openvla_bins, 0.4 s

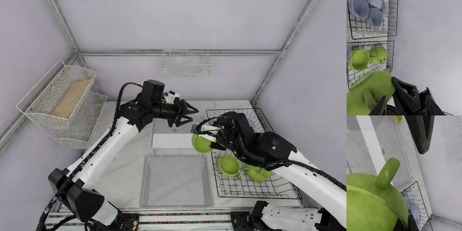R 148 56 590, -26 -18 95, 28 -96 -10, 7. L 76 -1 569, 91 12 40, 37 -67 -64, 43. Camera 796, 1 -64 -76

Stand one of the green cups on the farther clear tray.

124 122 126 108 78 145 0 128 113 117 178 155 115 123
